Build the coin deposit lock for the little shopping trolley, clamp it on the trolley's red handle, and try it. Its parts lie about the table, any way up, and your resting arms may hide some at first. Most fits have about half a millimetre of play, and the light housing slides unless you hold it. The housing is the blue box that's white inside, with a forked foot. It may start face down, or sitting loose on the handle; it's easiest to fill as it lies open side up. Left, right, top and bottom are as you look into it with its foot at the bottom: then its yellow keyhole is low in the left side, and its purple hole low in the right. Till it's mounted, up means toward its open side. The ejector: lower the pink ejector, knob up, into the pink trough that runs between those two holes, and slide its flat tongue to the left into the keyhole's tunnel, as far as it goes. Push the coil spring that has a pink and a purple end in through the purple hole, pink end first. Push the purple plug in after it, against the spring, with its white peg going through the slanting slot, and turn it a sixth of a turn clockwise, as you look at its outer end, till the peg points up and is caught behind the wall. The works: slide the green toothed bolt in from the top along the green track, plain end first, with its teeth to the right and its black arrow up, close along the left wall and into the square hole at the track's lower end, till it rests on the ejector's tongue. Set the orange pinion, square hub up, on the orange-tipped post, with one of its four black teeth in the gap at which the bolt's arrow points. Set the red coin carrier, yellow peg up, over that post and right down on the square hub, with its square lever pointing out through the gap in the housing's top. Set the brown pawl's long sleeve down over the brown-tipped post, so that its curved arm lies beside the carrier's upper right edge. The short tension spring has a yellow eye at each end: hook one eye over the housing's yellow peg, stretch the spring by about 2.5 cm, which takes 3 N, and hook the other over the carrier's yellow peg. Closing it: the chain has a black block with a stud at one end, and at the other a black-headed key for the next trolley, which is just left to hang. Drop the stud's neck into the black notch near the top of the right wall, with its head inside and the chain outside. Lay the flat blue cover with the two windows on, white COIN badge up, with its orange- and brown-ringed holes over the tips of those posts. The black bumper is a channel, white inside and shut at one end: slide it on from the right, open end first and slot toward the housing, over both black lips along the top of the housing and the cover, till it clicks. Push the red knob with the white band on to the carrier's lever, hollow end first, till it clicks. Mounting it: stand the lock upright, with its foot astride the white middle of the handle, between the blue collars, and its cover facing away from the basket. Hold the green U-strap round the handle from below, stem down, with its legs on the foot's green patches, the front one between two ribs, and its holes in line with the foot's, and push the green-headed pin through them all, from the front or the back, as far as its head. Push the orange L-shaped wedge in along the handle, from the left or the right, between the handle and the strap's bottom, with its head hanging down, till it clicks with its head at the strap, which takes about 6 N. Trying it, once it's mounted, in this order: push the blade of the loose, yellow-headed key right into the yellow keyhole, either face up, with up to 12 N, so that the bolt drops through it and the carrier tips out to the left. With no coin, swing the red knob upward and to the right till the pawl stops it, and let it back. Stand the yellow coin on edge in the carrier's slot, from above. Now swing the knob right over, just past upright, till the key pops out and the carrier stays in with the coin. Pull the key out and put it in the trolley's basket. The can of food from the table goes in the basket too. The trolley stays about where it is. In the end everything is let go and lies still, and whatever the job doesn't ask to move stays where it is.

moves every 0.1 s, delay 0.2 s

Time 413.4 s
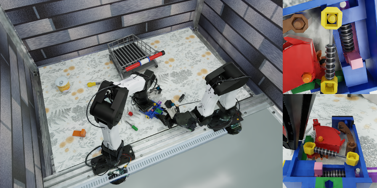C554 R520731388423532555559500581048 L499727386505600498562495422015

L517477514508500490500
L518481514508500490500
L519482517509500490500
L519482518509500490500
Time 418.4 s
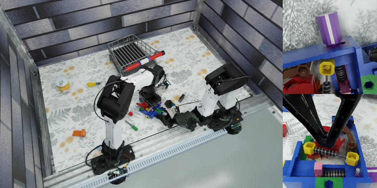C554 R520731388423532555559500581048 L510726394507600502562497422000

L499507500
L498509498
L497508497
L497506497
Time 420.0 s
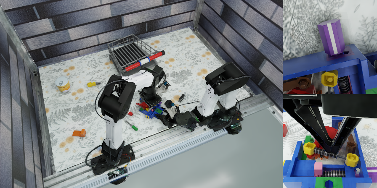C554 R520731388423532555559500581048 L511728395508600504562498422000

L490488494501501500500
L491488494
L491490494
L492492496
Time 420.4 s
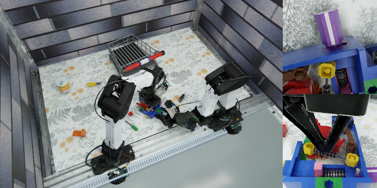C554 R520731388423532555559500581048 L509728392507600502562497422000

L492495496501500499500
L494494498
L495493499
L496493500
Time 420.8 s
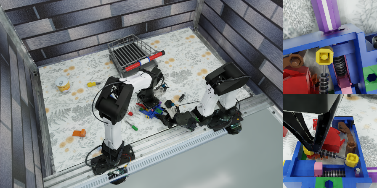C554 R520731388423532555559500581048 L508728391507600502562497422000

L497493500
L497493500
L497493500
L497493500
L499494500
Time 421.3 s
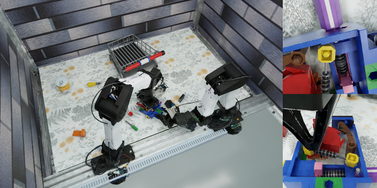C554 R520731388423532555559500581048 L507728391507600502563497422000

L499497499
hold
hold
hold
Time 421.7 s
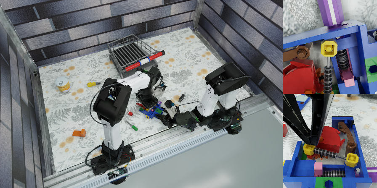C554 R520731388423532555559500581048 L506726391508600503562498422000

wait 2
L501501501
L501503502
L501505502
L500506502501500499500
L499508500
L498509500
L500506502
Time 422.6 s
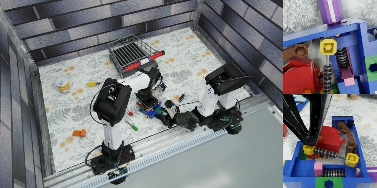C554 R520731388423532555559500581048 L506727390507600502562497422000

L502504503
L502503503
L502502503
L502502503
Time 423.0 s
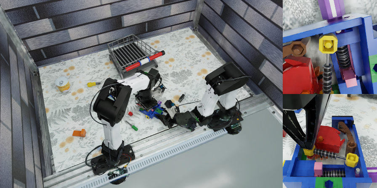C554 R520731388423532555559500581048 L505728390507600502562497422000

L502502503
L501502502
L501502502
L501501501
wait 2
